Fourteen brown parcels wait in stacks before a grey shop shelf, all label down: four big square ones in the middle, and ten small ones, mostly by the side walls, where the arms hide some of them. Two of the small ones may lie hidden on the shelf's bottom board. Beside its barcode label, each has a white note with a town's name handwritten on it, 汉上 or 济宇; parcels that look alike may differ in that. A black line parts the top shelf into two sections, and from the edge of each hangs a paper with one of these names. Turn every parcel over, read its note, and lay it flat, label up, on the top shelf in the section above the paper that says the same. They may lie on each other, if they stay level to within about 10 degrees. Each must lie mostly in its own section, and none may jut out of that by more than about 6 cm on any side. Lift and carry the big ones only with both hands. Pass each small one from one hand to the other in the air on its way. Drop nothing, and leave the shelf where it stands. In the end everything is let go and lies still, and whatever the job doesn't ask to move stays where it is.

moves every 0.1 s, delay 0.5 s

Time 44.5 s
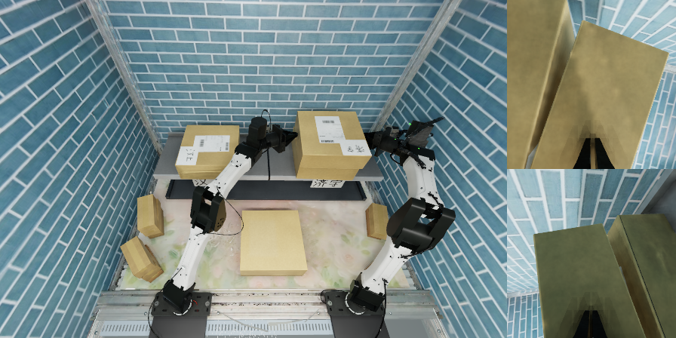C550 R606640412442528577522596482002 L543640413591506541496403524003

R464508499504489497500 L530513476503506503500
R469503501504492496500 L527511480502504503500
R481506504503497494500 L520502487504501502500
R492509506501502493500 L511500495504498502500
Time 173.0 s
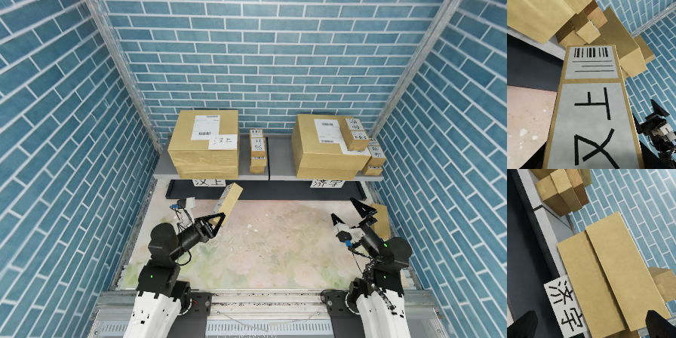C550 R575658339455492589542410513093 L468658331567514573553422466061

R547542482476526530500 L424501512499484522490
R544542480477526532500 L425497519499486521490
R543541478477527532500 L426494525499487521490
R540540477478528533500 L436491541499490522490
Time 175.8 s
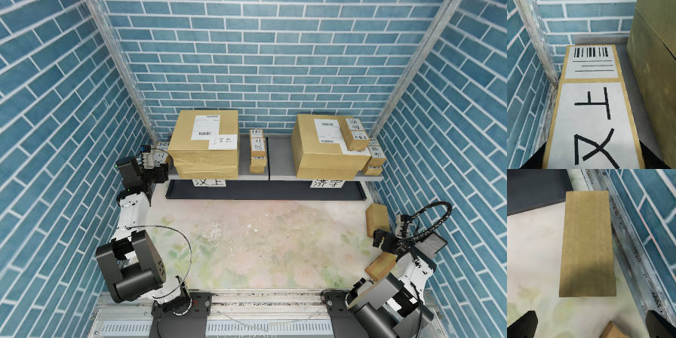C550 R631698331521570568596499472093 L403662389500542591600501500061

R501498500
R502498501
R510498511503503496500 L499504502502500502490
R519498522506505493500 L498510505505500504490
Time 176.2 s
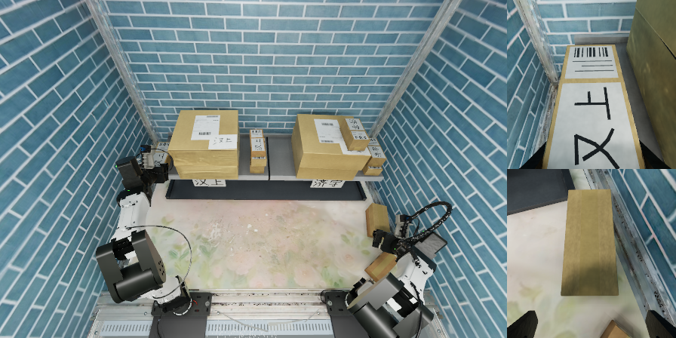C550 R631698331520571568596500472093 L403662389500542591600501500061

R519509530505504494500 L499517504504501503490
R516522532503504497500 L500520503502500502490
R508529523500503500500 L501513501501500501490
R503528515498502501500 L501507500501500501490
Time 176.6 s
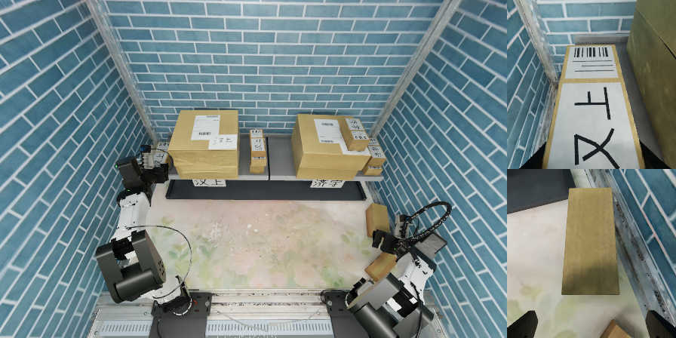C550 R631698331520571568596500473093 L403662389500542591600501500061

R504515508 L501505500
R505506504501503498500 L502505500
R506502501501503498500 L502505499498500499518
R504503499500503499500 L502505499498500499518
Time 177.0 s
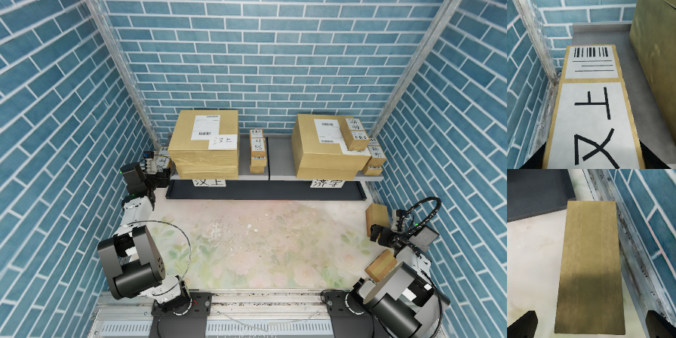C550 R632703339519570569597499474093 L403669389500541591600502499061

R503504498500503499500 L502505499498500499516
R503504498500503499500 L502506499
R503504498 L502505499
R502503499 L501505499
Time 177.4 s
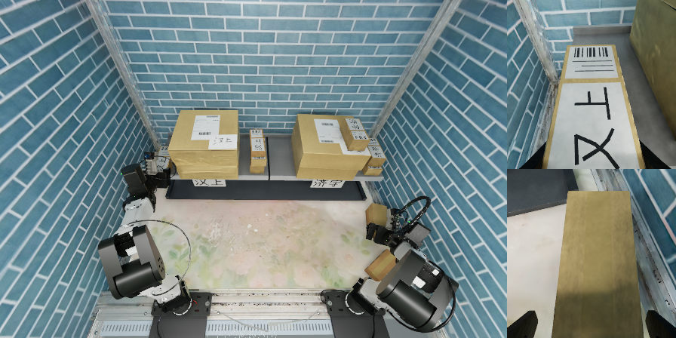C550 R632708342517571569597500475093 L403670389499540592600503499062

R502502500500501500460 L501505499
R501501500500501500460 L501504499
R500501499499500500460 L501504499
R499501499499500500460 L501503499
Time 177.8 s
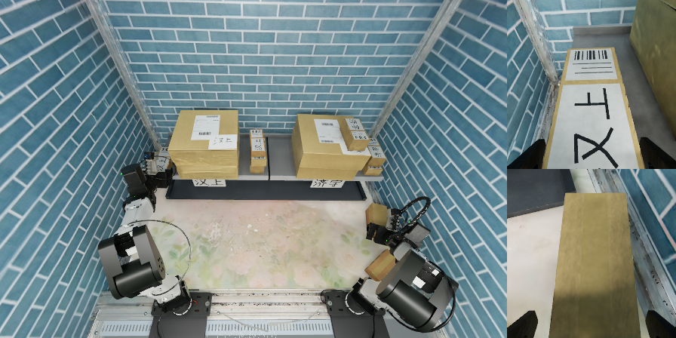C550 R633708342519570569597500474093 L403670389499540592600503499078

R499501499499500500460 L500503499
R499501499499500500460 L500502499
L506503485496502497500
L512505472493505494500
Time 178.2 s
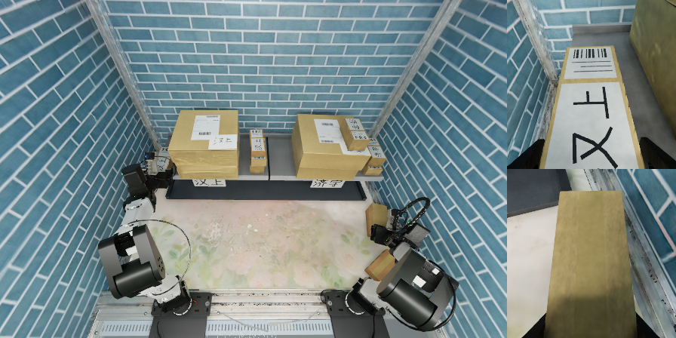C550 R634708342520570568596499473062 L403670389500540592600503499078

L516498454490505487500
L519491441488506481500
R495487501501496500490 L526485440485505471500
R491473504502492499490 L537482443483505462500
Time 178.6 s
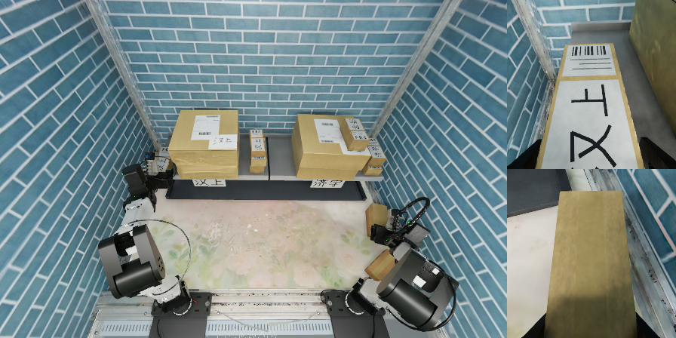C550 R634708342520570568596499473062 L404671389500541591600502499078

R486461508511483493490 L552479451481506458516
R484451514521475485490 L561475454481506456516
R472454513527467482490 L571475456481507456508
R461462508529463482490 L577475457480507456500
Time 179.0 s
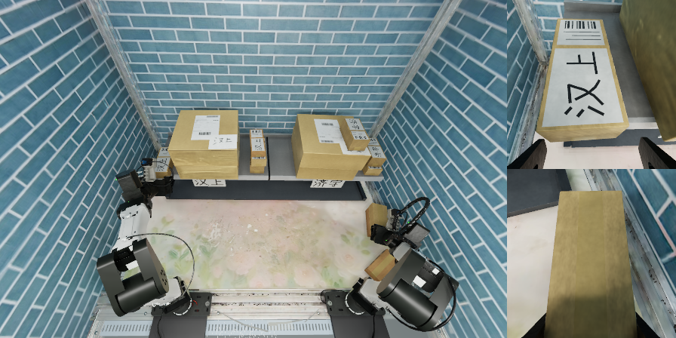C550 R634708342520570568596499473062 L406671377507550587600491497078

R449467506530460482490 L582475459480508457500
R443465507531459482490 L582473461480508457500
R438460508532459481490 L579470464480509458500
R436457508532459481490 L577468467481509458500
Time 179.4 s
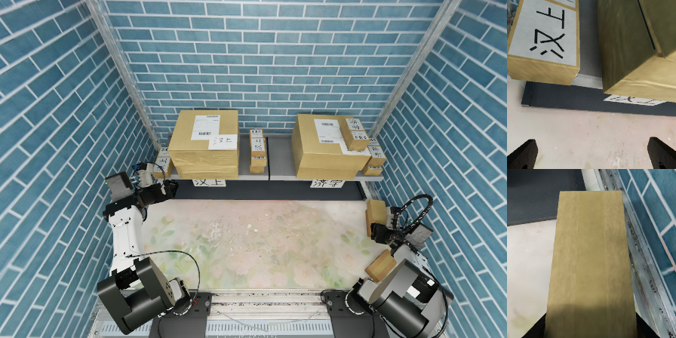C550 R629700343514562578599493488062 L420665362532558575588453500093

R431456508531459481490 L575469468479511459500
R429457507530459481490 L574471467478513459500
R427457506531461481490 L570472469477515460500
R427457505531463481490 L566472472477517461500
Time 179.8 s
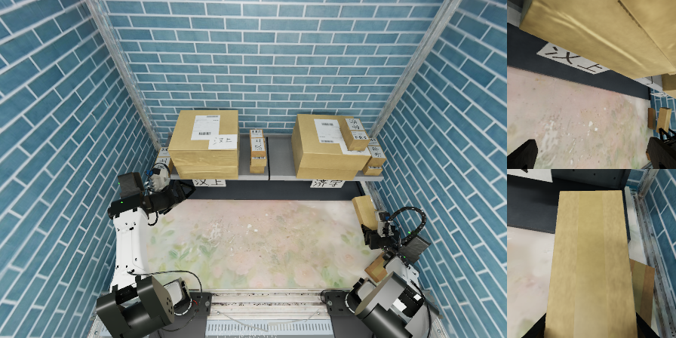C550 R614695343493542590597480517062 L444660351559555559565424505093

R425456504532464482490 L557476479478517466500
R424455503533464483490 L550480486480517471500
R424457501533465486490 L540486494485512479500
R425455501534467487490 L533491499489509485500
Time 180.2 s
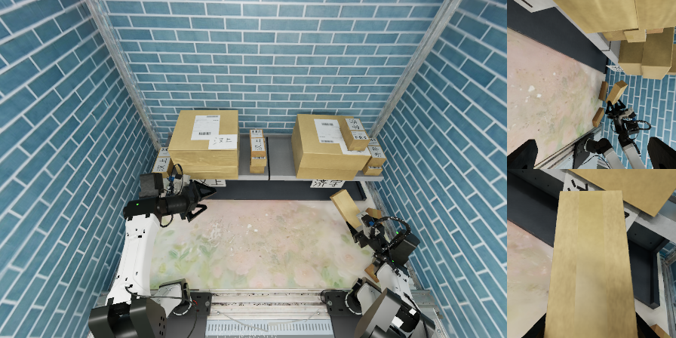C550 R595687345466525591582461542062 L465655343580542542540410516093

R426452503536468489490 L527495497494507490500
R427449503538469492490 L523497493497507494500
R432456503534472495490 L515496494499505496500
R438463502530475496490 L507494498500502497500
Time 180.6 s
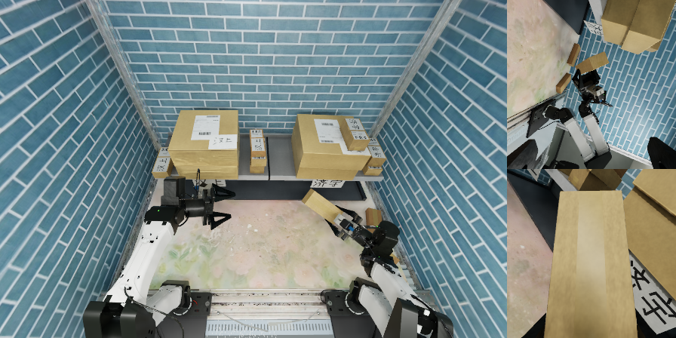C550 R568679346433512573553439558062 L483653337595524521516407534093

R451468502524480499490 L501495500
R462472503518485500490 L500496500
R479479502513491501490 L500497499
R490483501509495501490 L500496499
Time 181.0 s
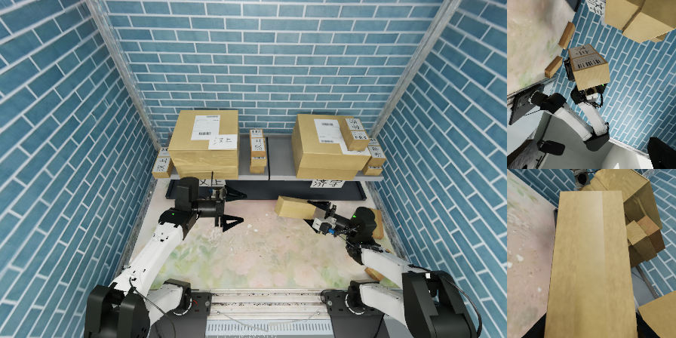C550 R542672345410505544524421557062 L492655335598517511511410541093

R497487500507497501490 L500497499
R498488500506497501490 L500498499
R498488501506497502490 L500498498
R498488501505497502490 L500499498
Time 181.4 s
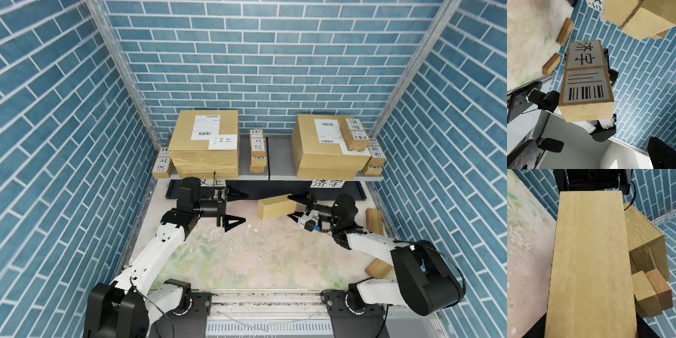C550 R526666345403502525511412547062 L493654335598516510510410541093

R499489501505498501490 L500499498
R500492500503499501490 L500499498
R501495500 L500498499
R501497500
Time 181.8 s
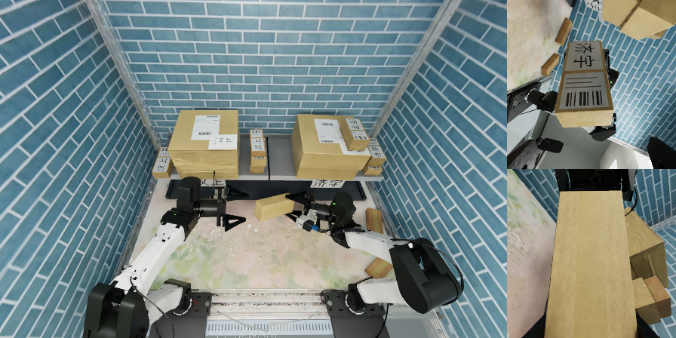C550 R525665345403501523510411544062 L493654335598515511510409541093

R501498500
hold
hold
hold
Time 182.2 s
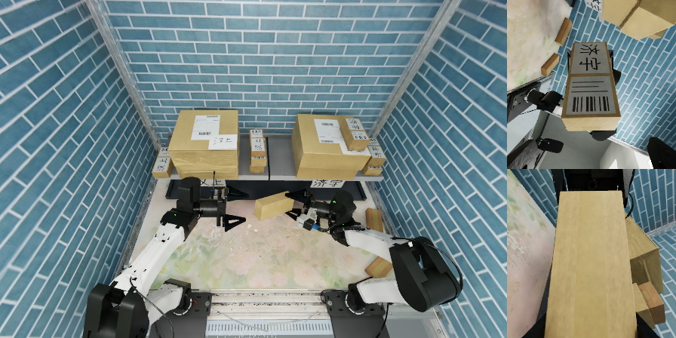C550 R524663346402500521510410541062 L493654335598515511510409541093

L499504505498489505500
L497509512495477510500
L500504509498471511500
L500500506500469510500
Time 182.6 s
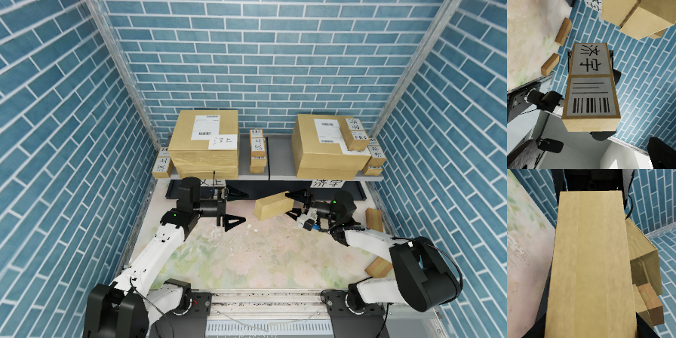C550 R524663345402499521510409541062 L493654335598515511510409541093

L508499508502474507500
L514499513502479504500
L523508521500485502500
L530512526500490501500
L528515524499494502500
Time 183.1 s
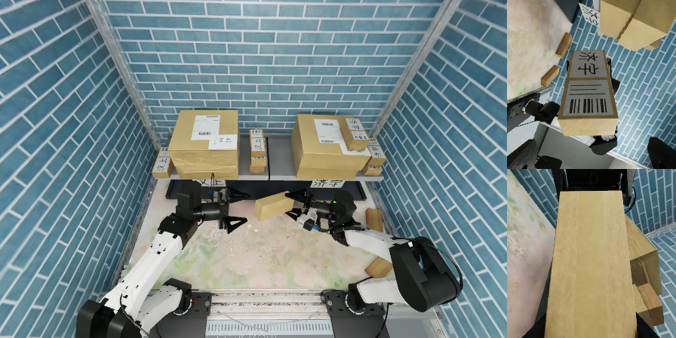C550 R524663345402499521510409541062 L496651333594521527509409540093

L523514518499496502500
L512502513502496500500
L505493511504496498500
L501490511504496498500
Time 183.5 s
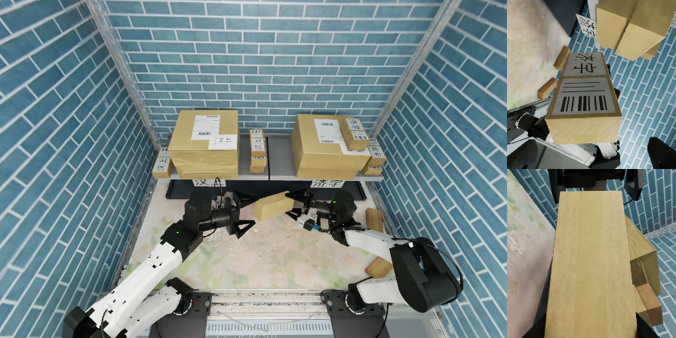C550 R524663345402499521510409540062 L503652332591524534509409540093

L500492510504496498500
L500493510503496499500
L500493509503496499500
L500494508502497499460
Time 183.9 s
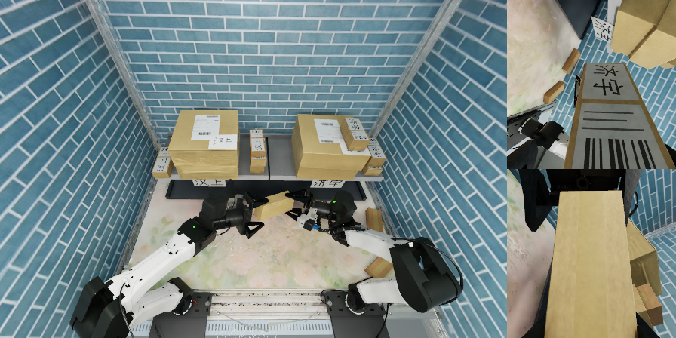C550 R524663345402499521510409541062 L510659334590529533513411544093

L500494506502498499460
L500495504501499499460
L500501502499499501460
L500501502499499501460
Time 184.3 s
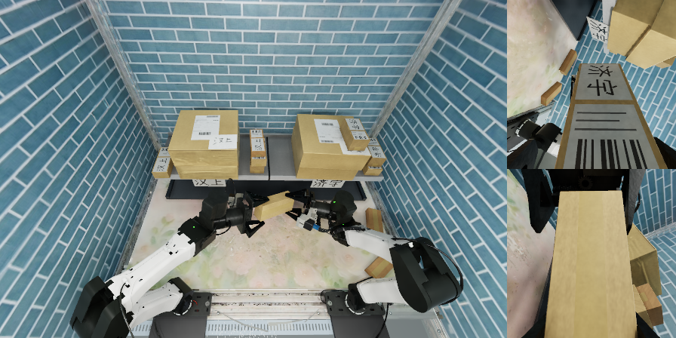C550 R524663345402499521510409541062 L510658335590528534511410543093

L500501501499499501460
L499501501
L499501501
L499502501
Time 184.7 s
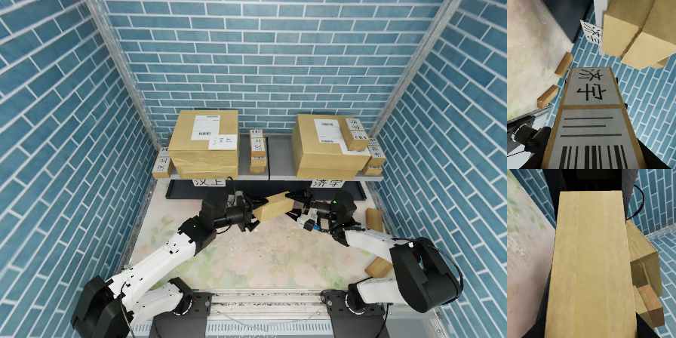C550 R524663345402499520509409541062 L510656337590526536510409541061

L499502501
R500500501501500500533 L499502501
R500500501501500500533 L499502501
R500500501501500500528 L499502500
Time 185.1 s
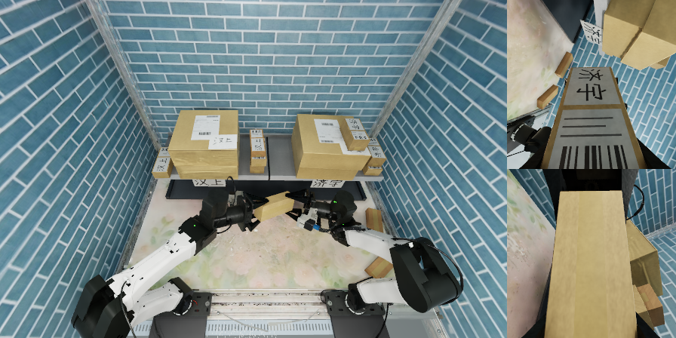C550 R524663345402499520510409541062 L510656337590526536510409541061

R499502500 L501498497
R510505493496497499500 L502496496502503498490
R521507487493495499500 L502496496502503498490
R539510487486502500500 L489498497505500503490
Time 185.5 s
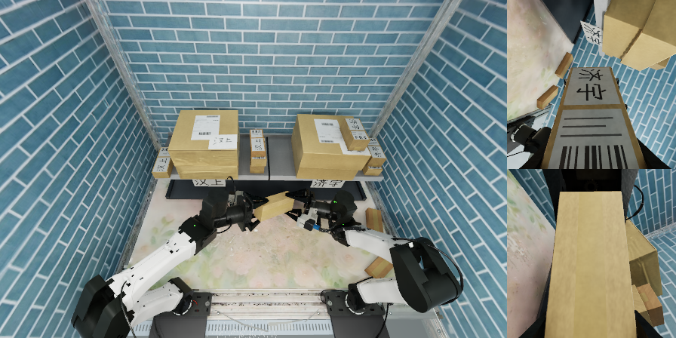C550 R524662345402499521510409541079 L510657337589527537510410542062

R552514488479509501500 L477501497507497507490
R559520488472518504500 L477497502517494515490
R561524489467524507500 L482495509526491521490
R561532489464527510500 L491483520532490526490
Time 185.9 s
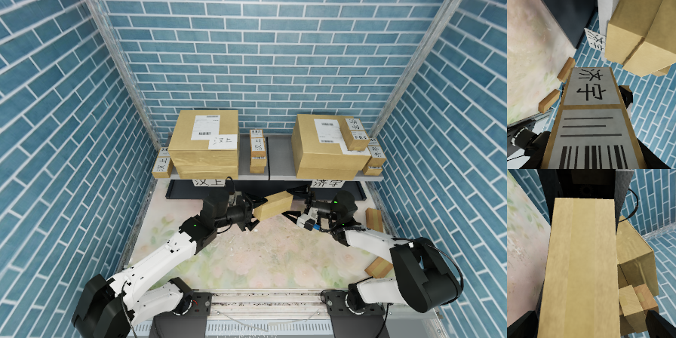C550 R526662345402498521511409539093 L509658338588529539510410543062

R560536492463528512500 L497467528536490528490
R560541494463529514500 L501446540540489528490
R560544496464530515500 L503439546541488529490
R561547496466532516500 L507439550539488530490
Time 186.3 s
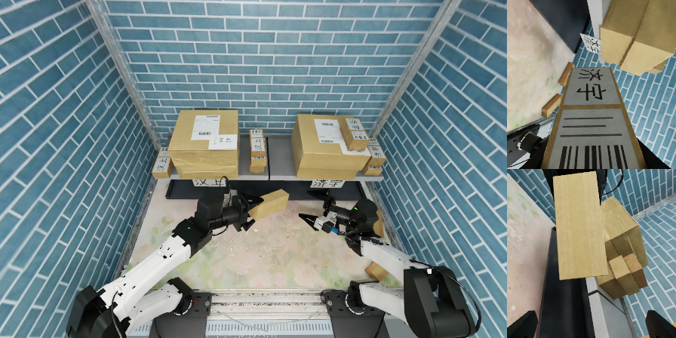C550 R546663343409499541523415548093 L505656338584530546516407532062

R561549495467533518500 L511440551538488530490
R560551493468534519500 L520447552536489531490
R559550491470534520500 L527453551534490531490
R558550488471535521500 L537466551531493533490
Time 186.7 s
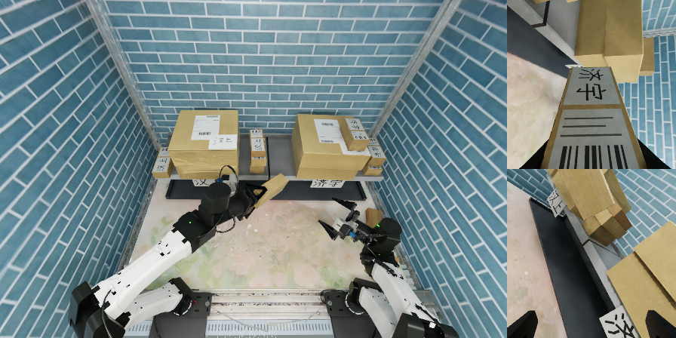C550 R565667341425502567545428553093 L507643345574529561534406503062

R558549485472536522500 L543475551529494535490
R557546482473536522500 L550488549527496537490
R557543481474537522500 L554499546525497539490
R556538480474537522500 L555508541523499540490
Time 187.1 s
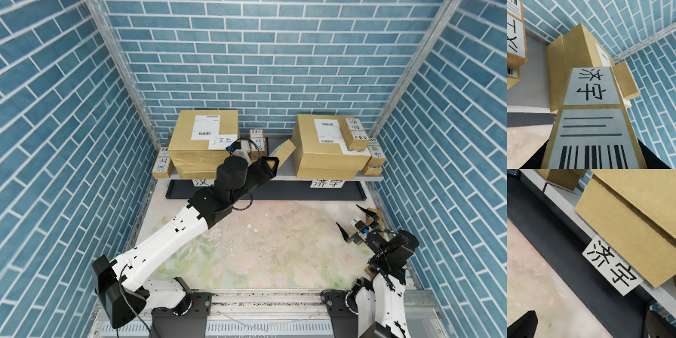C550 R587676341457513589572446543093 L514623361562519576556421474062

R556533480475538521500 L554513538523499540490
R552528483476537520500 L540507527520499532490
R548525486477536520500 L527500517517499523490
R537518500482528516500 L510507506510499516490
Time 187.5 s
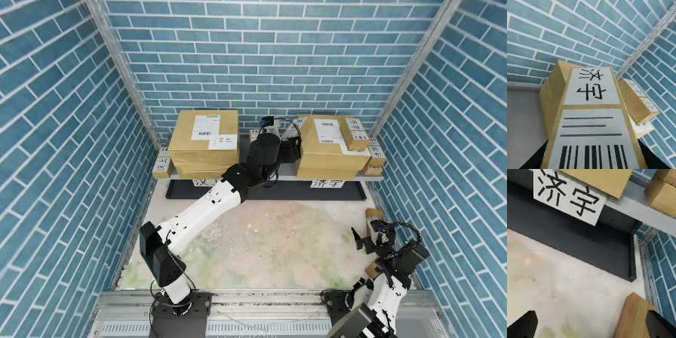C550 R608688338491531595593468520093 L532614378555513582576451457062

R527512512487521513500 L501513501505499511490
R510515518492510509500 L498513500503498507490
R502520517495503507500 L496504498502499504490
R500515510498501504500 L494484496505499499490
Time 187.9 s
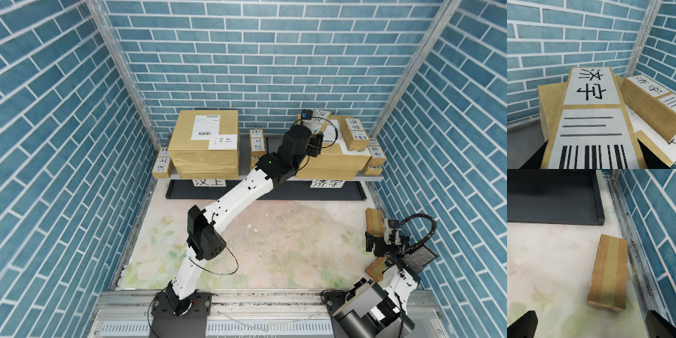C550 R625698333517554583599487489093 L550617390552512584585487449062

R500507507 L494478496505499497490
R501499505 L494478496505499497490
R499499504 L494478496505499497490
R497501503 L494480496504499497490
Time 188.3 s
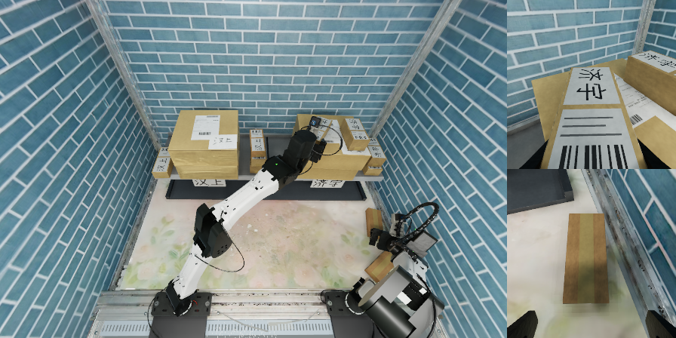C550 R632705336522569569596497473093 L553626392551518584586500448062

R497501502 L495482496503499498490
R497502502 L497489497
R497502501 L500498499
R497502501 L501502501
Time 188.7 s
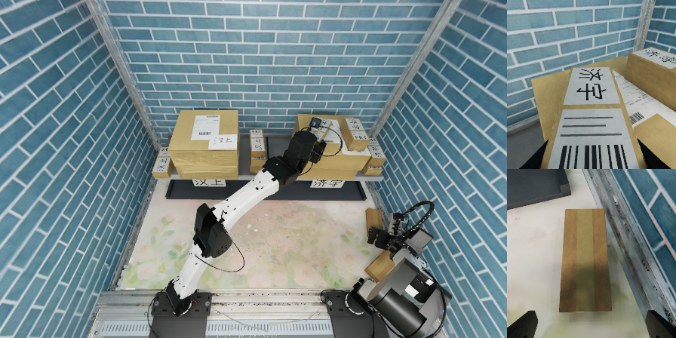C550 R633707337522570568596497471093 L553626392551517584586501448062

R497500501 L501503501
R498500501 L501503501
R498500500 L501503501
L501503501
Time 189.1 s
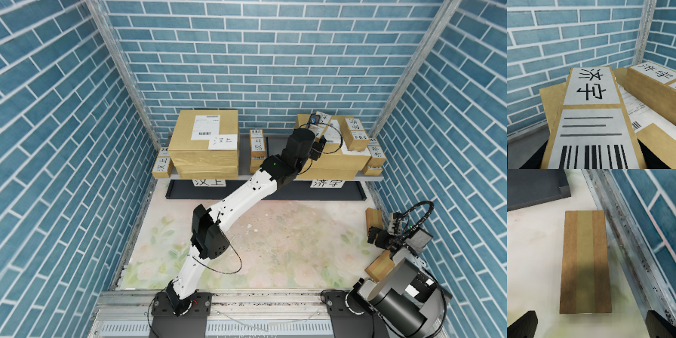C550 R633707338522570568596498471093 L551620391550513585586501449062

L501503501
L501504501
L501505501
L501506501
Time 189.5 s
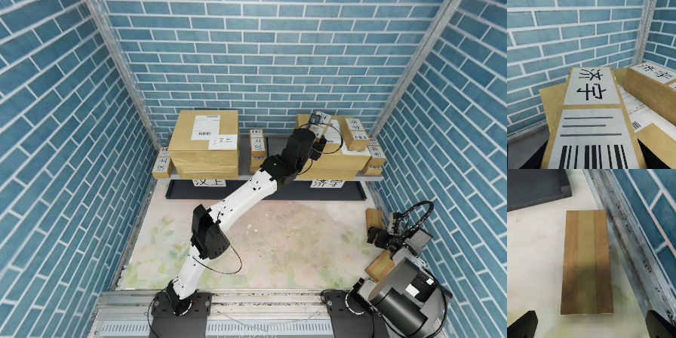C550 R633707338522570568596498471093 L551620390550513585586501449062

L501506501
R508499512502501498495 L502512501
R515498525505503495495 L502517502500499501490
R516507535505502496500 L502524501499499502490
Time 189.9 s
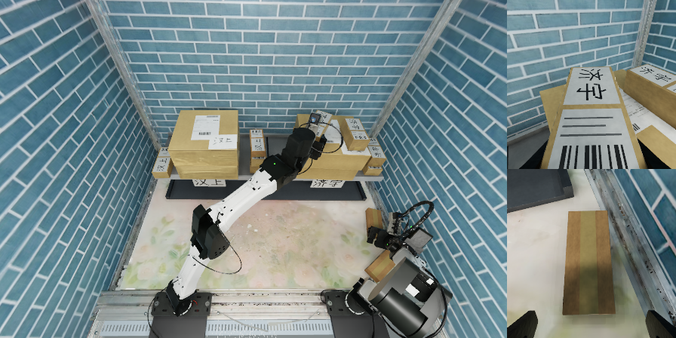C550 R632707338521570569596499472093 L551619390550512586586500449062

R518511540504502495500 L501524500499499502490
R515513533502501497500 L500510497500500500490
R511513525501501498500 L498505496
R511504515502502497500 L498504495
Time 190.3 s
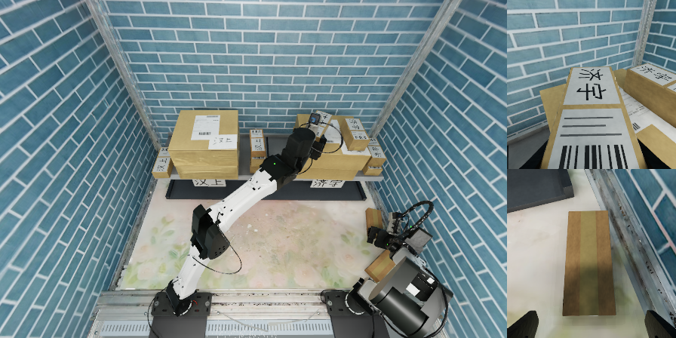C550 R632709340519570569596500473089 L551621391550513586586501449061

R510498510502502496500 L498504496
R510493507502502495500 L498504496499500502518
R509493506502502496500 L499504496499500502518
R509494505502502496500 L499504496499500502516
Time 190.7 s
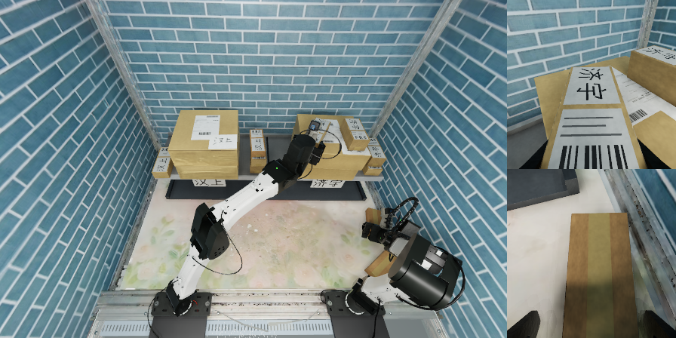C550 R632717347516572568597502475089 L552627391549515586587502450062

R508494505501502497500 L498504496
R507495504501502497500 L498504497
R505497503 L497501498
R502500500500501499460 L498498499
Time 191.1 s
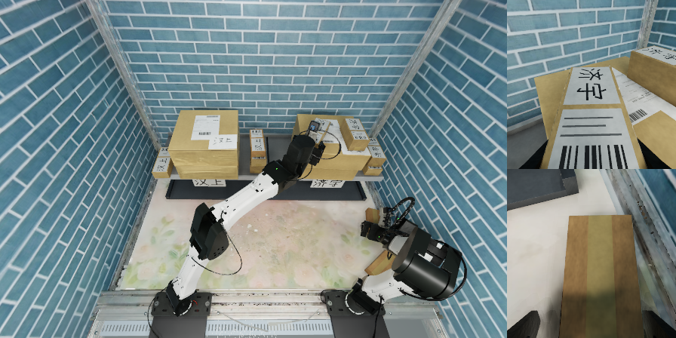C550 R633718349516572568597502475089 L552628391549514586587501450070

R500501499500500500460 L498498499
R499501500500500500460
R499501500500500501460
R499501500500500501460 L500502500
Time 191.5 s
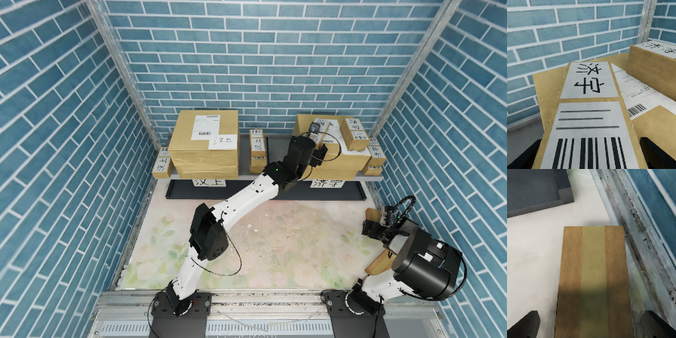C550 R635717351519570569596500474089 L552629391549516586586502450078

R499501500500500501460
L496499491499500498500
L491497483498500496500
L486497465493503493500
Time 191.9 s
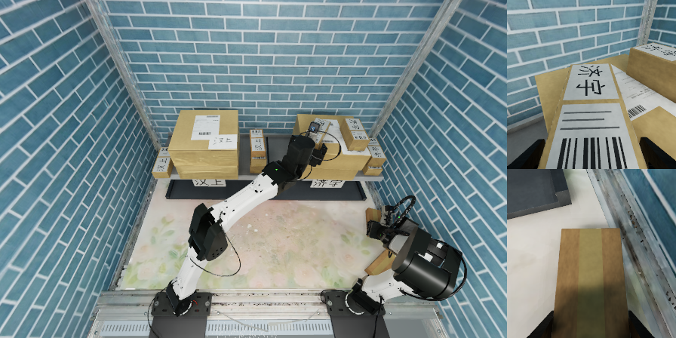C550 R635717351520570569596499473056 L552628390549515586587502450078

L484497453488505489500
R496488501500496500490 L481497450479508481500
R492475503501492499490 L480499451471510475500
R487458506510485492490 L478508457465512472509
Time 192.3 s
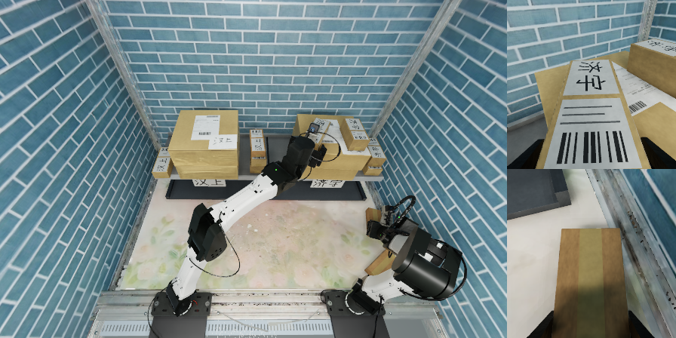C550 R635717351520570569596499473056 L551629389549517585586503450078

R484444509520478484490 L477518461462513472509
R467447506525471480490 L474528464460513473506
R451456501526467480490 L473531465460513474500
R438462498525464480490 L473530463460514474500
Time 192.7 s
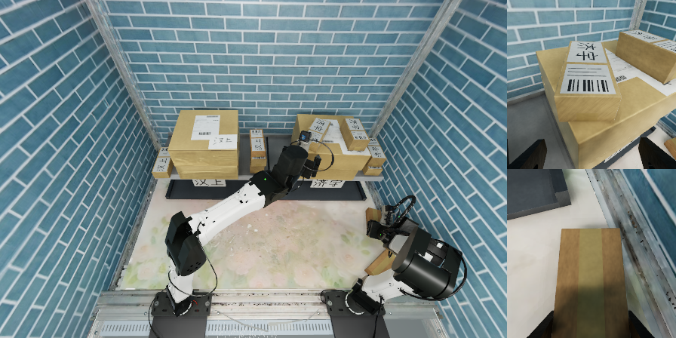C550 R635716351519570568596500473056 L543628374554523581584489446078

R432459500527462480490 L473527462460514474500
R427457501528461480490 L472525461461515474500
R423458499528461480490 L472524461461515474500
R421459497527462481490 L472522462462515474500
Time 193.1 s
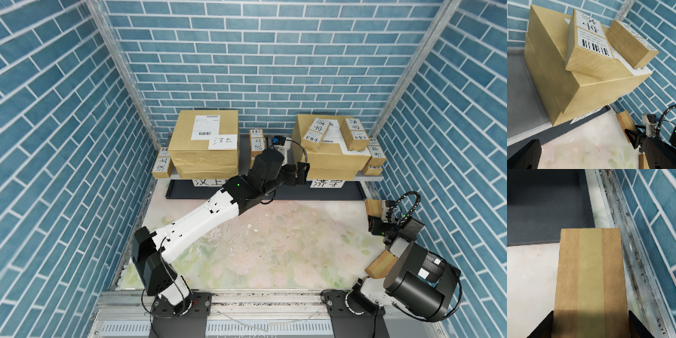C550 R629702353513556582599491491056 L532631361569531566571451449087

R421459495528463481490 L472519462462516473500
R422461492528464481490 L471516463463516474500
R423464490528465482490 L469514463463517474500
R423465488528466483490 L468510469464515475500
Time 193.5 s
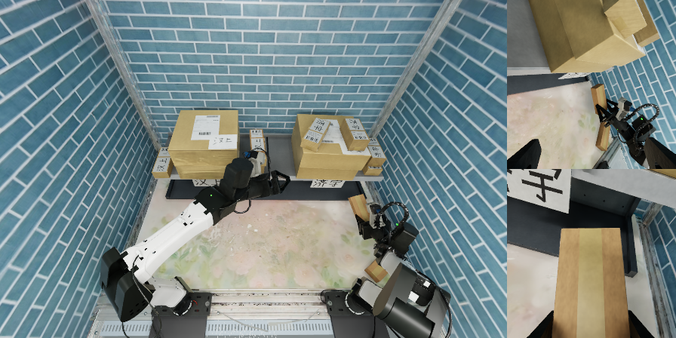C550 R609693353489535593594474521056 L519640350581536547553421469087

R424466486529466483490 L466508474465514476500
R425468485529467485490 L473504488471509480500
R426466487529467486490 L480502498476504483500
R426464487530468487490 L500503499485505489500
